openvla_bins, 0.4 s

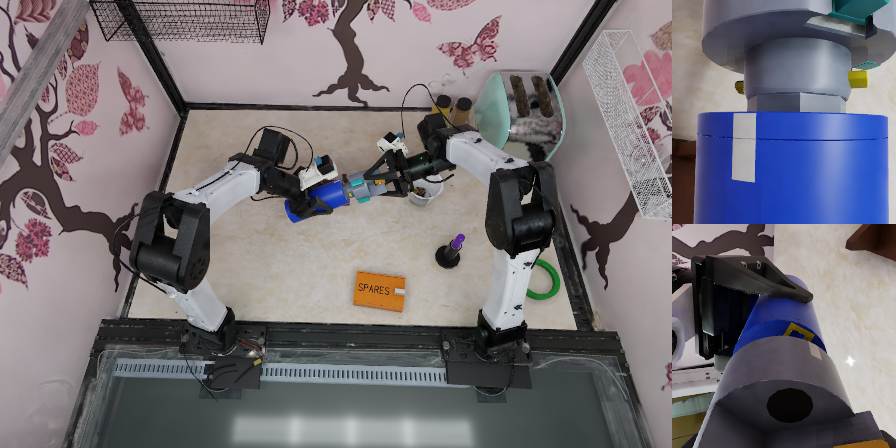R 89 -98 845, -93 32 20, 32 38 87, 73. L -28 -60 876, 77 25 59, 16 81 -56, 64. Camera 875, -2 -46 -89

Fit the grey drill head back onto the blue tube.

128 129 128 127 129 127 85 128 128 128 128 128 128 61
